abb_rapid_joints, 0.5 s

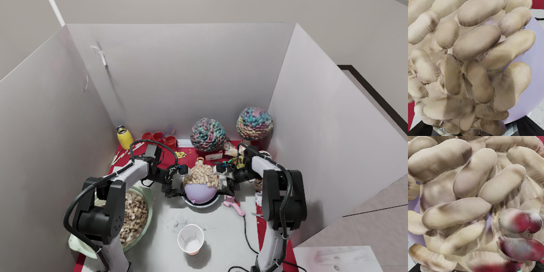R joints -2 114 72 -50 -55 -92, 351 -104 71, 2 82 -57, 100 -2 1, 86. L joints -10 109 70 -40 50 76, 343 38 80, -1 -77 -64, -100 1 0, 84. Camera -60 -24 861, 65 -3 -76, -3 -100 1
T_ROB_R: MoveAbsJ [-1.9,113.9,72.3,-49.6,-54.9,-91.8], vmax, fine, tool0;
T_ROB_R: g_MoveTo 85.7;
T_ROB_L: MoveAbsJ [-10.4,109.3,69.8,-39.5,49.8,75.5], vmax, fine, tool0;
T_ROB_L: g_MoveTo 84.1;

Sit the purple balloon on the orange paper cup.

T_ROB_R: MoveAbsJ [-0.9,110.6,72.9,-54.4,-55.1,-90.6], vmax, fine, tool0;
T_ROB_R: g_MoveTo 75.9;
T_ROB_L: MoveAbsJ [-10.9,107.0,71.7,-43.5,49.3,73.6], vmax, fine, tool0;
T_ROB_L: g_MoveTo 76.3;
